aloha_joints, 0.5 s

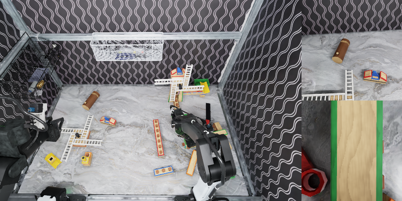R joints 13 97 60 -56 34 92, 288 -339 71, 8 -56 -83, -98 -18 3, 31. L joints 1 42 62 -45 1 0, 251 280 339, 90 -9 -43, -9 -100 1, 45. Camera -101 -108 914, 62 1 -79, 1 -100 -1
[0.021, 0.725, 1.075, -0.786, 0.016, 0.003, 0.48, 0.222, 1.691, 1.053, -0.976, 0.600, 1.608, 0.33]

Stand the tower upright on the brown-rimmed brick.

[0.021, 0.725, 1.075, -0.786, 0.016, 0.003, 0.48, 0.276, 1.634, 1.452, -1.418, 0.636, 1.483, 0.00]
